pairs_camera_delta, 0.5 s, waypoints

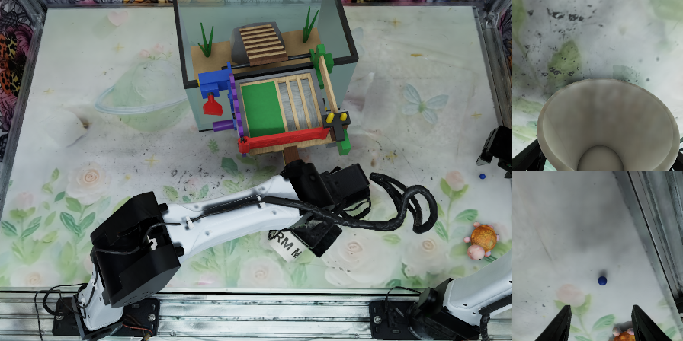R 487 -7 828, 1 33 94, 86 47 -18, 57. L 88 106 803, 7 30 95, 73 63 -25, 93. Camera 844, -2 -34 -94

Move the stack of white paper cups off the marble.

R: position x=+0 y=+0 z=+0 rotation rx=-0.3 ry=+0.1 rz=+0.1 grip=-1 | L: position x=+7 y=+1 z=+7 rotation rx=+0.2 ry=+0.7 rz=+0.9 grip=-9
